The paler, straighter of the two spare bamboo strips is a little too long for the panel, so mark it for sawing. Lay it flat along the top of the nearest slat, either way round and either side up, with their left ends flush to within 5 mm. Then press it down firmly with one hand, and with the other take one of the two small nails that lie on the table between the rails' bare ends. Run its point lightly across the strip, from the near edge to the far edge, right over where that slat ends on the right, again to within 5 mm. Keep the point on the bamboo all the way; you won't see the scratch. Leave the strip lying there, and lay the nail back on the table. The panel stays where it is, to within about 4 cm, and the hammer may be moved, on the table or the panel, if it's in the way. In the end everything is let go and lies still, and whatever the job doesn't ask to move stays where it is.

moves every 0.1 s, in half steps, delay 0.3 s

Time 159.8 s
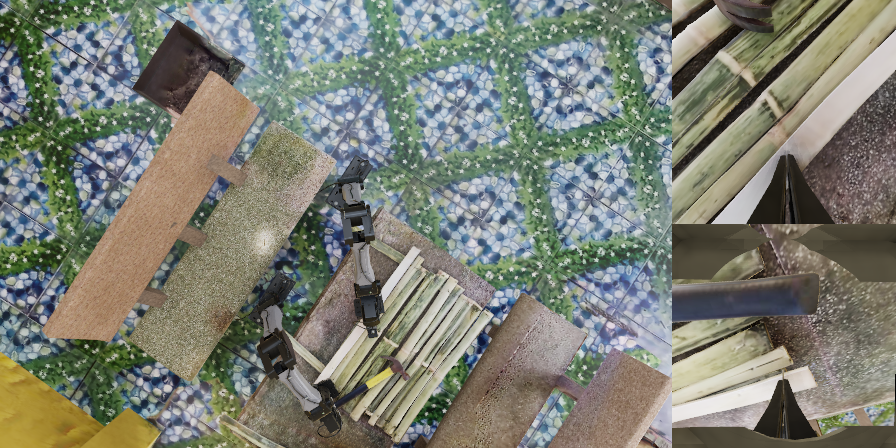C591 R478994096501600498413500451001 L524999159509585448401501484003

R499436571483492488500 L487604579542500506500
R502462579483492488500 L489590569535500505500
R504492579486494488500 L491576556530500505500
R504514591486494488500 L492564547525500503500
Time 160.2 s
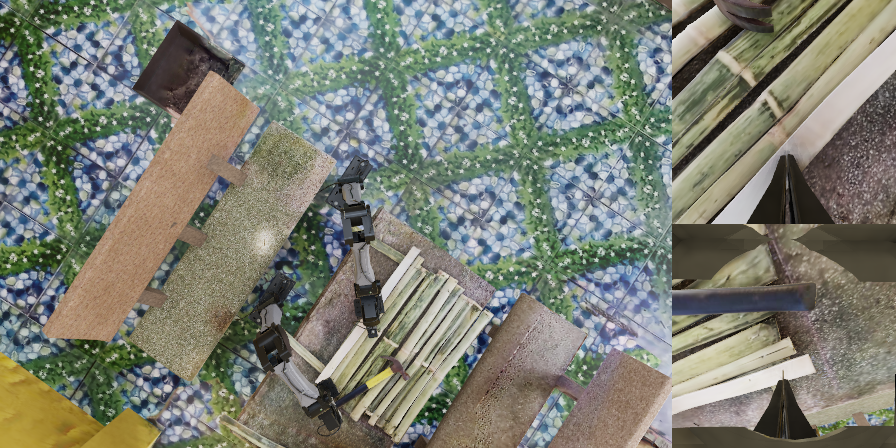C591 R480986099506599491414500448001 L524999159509585448401501484003

R506506564486498488500 L494564548525500503500
R510498554480498486500 L495544532517500503500
R513498554478500483500 L497524517510500502500
R512506572478498483500 L500504503503500500500
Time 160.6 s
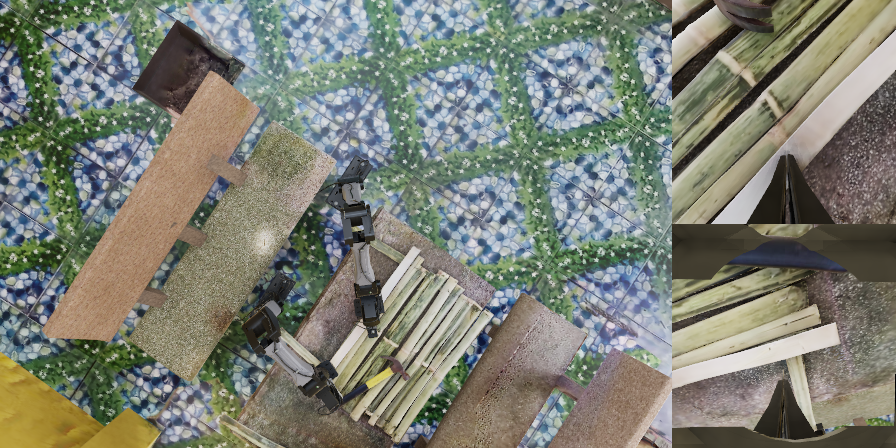C591 R480985114510599488419501442001 L524999159509585448401501484003

R508502554480500486500 L500502500
R508500545479502484500 L500486500
R508504548478502485500 L499468501
R506510564476502484500 L499452504
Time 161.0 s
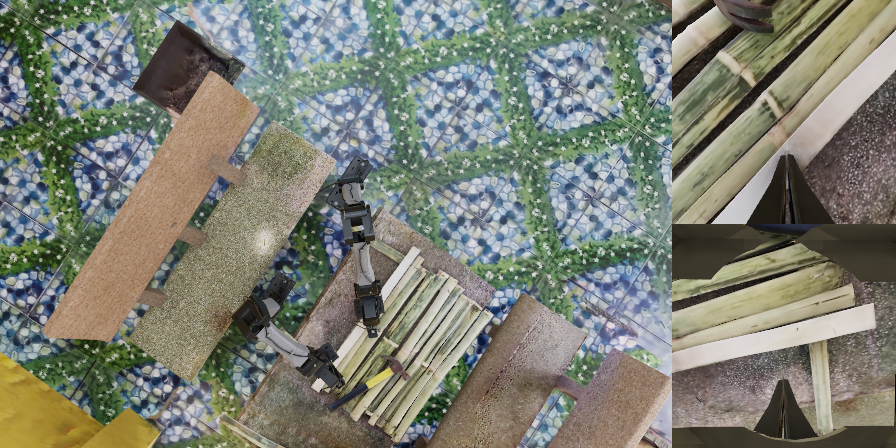C591 R483987126517597483423503436001 L524999159509585448401501484003

R506504547480504486500 L498458510
R505502540479506484500 L505450526504498501500
R506504544479508484500 L512438541504494501500
R507510562478504483500 L518416550504490501500
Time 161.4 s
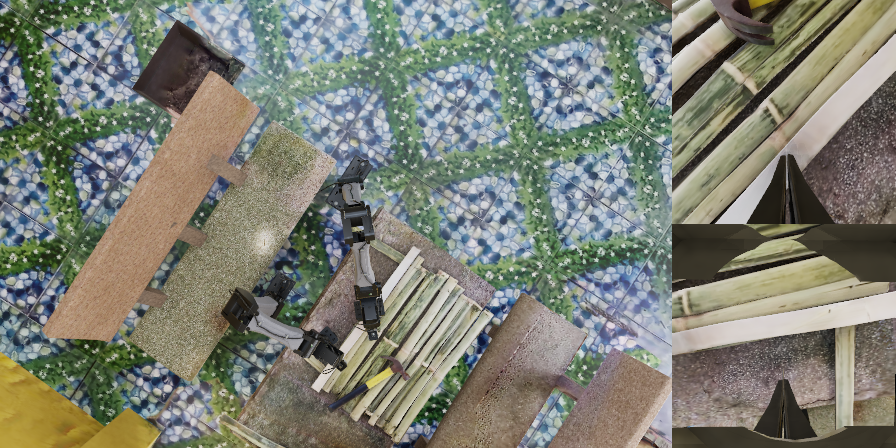C591 R484989138524595479428502430001 L524996158509585448401501484003

R505504543480506483500 L515414541500492500500
R502514525480512483500 L529428556500484500500
R503524520482514481500 L543450576503478503500
R505534531480510483500 L552468597506472503500
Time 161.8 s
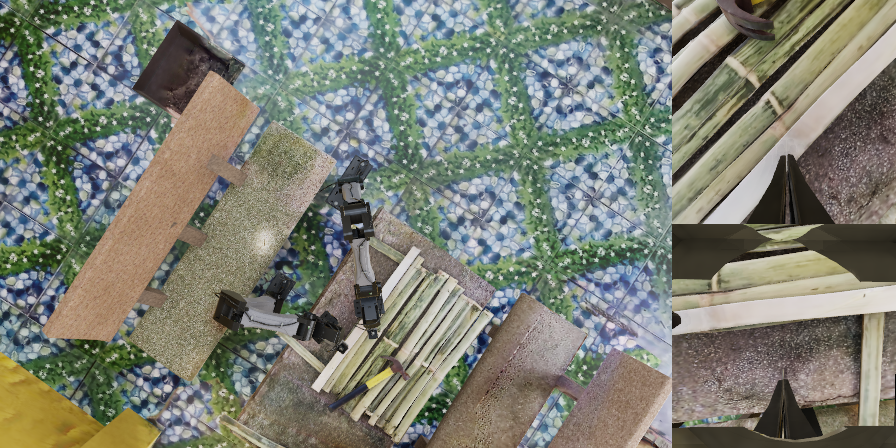C591 R486991149529592475434501425001 L524992161509587451401501484003

R505540517486510483500 L555480611510468504500
R509542494488514481500 L552484611510468504500
R507548479490518484500 L551484610508468503500
R507538479490514487500 L552486611508466503500
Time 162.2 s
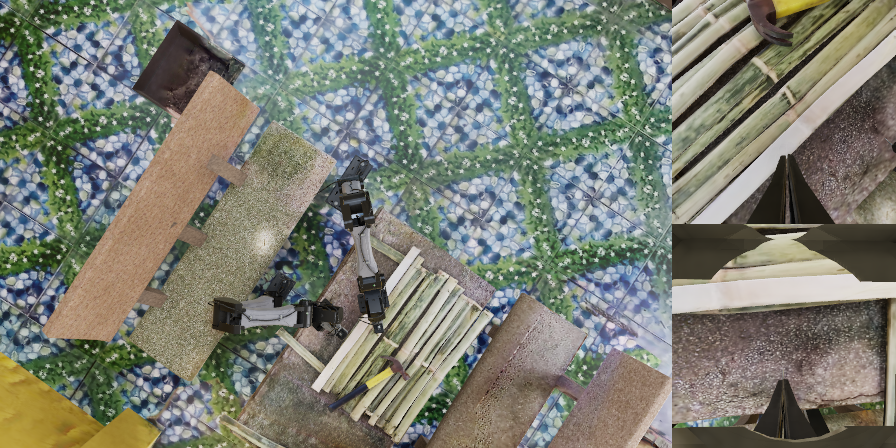C591 R486996157532590471436498423001 L529985168511586450403500478003

R510522482492512486500 L553486613510466502500
R510512482492510486500 L552486611510466502500
R506512483492510489500 L550488613510466502500
R500516483492510491500 L548492615511466503500
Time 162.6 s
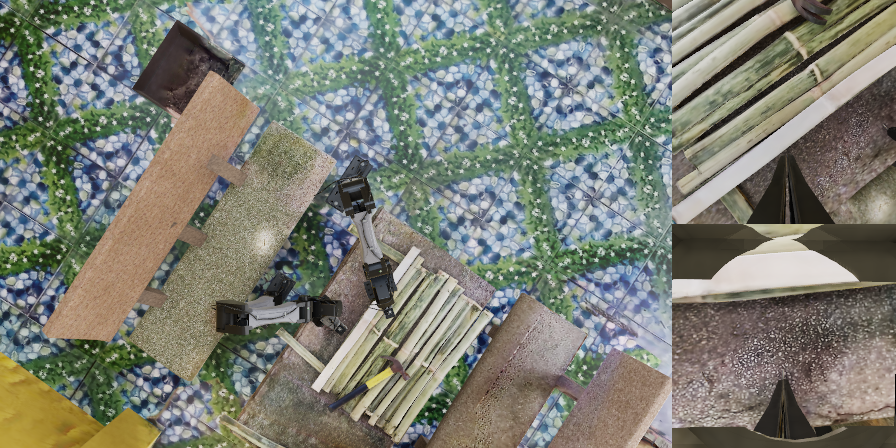C591 R486999158533589469435498424001 L535984181515588454406499466003

R499516484492510491500 L548494615511468503500
R497510483492510491500 L545494615511468503500
R497506483493510493500 L542496615511468503500
R495504483492510494500 L535496611511472503500
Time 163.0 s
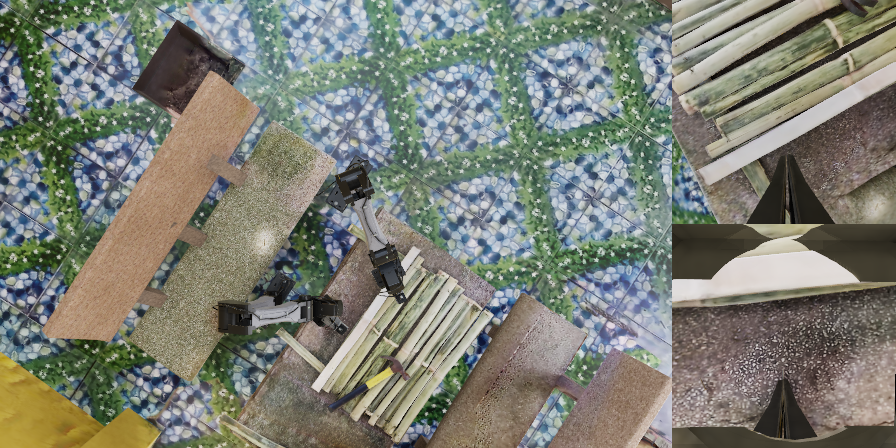C591 R487999158535588469434500425001 L543982194520589458412498453003

R493504484493508496500 L523498589511478503500
R492504486493508496524 L516500579511482503500
R493504484493508496524 L512502572511484503500
R492504486493508496516 L510502574511484503500
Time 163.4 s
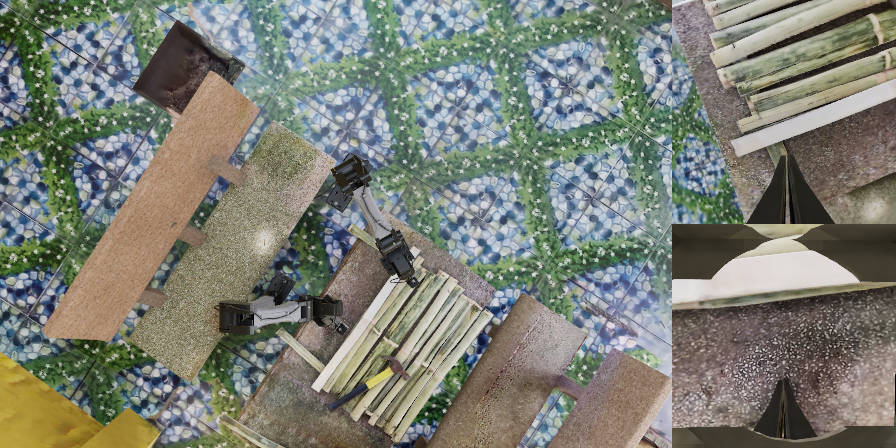C591 R488999158536588468434500425001 L551981206525589463419498441003

R492504486493508496500 L507500568510486502500
R492504486493508496500 L503500561508488503500
R492504486493508496500 L502500557508490503500
R492504486493508496500 L502502554508492503500
